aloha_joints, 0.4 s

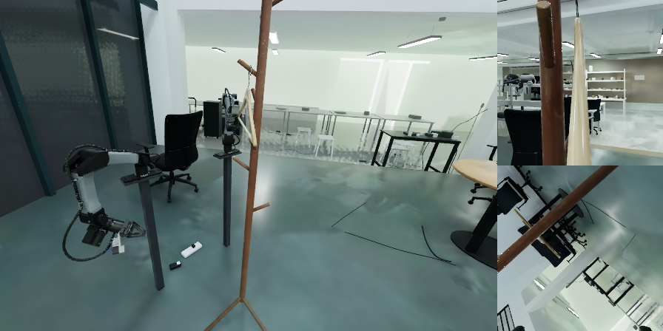R joints -56 160 72 -37 -61 -2, 257 -431 716, 57 72 -40, -68 13 -72, 60. L joints -34 88 44 68 0 1, 371 58 1234, 75 -51 42, -56 -83 -1, 12. Camera 1148 -680 1417, -63 67 -38, 71 70 5
[-0.593, 1.533, 0.766, 1.192, 0.006, 0.013, 0.13, -0.981, 2.792, 1.253, -0.651, -1.060, -0.029, 0.64]

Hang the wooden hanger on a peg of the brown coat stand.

[-0.580, 1.548, 0.733, 1.241, 0.005, 0.005, 0.00, -0.981, 2.792, 1.253, -0.651, -1.060, -0.029, 0.64]
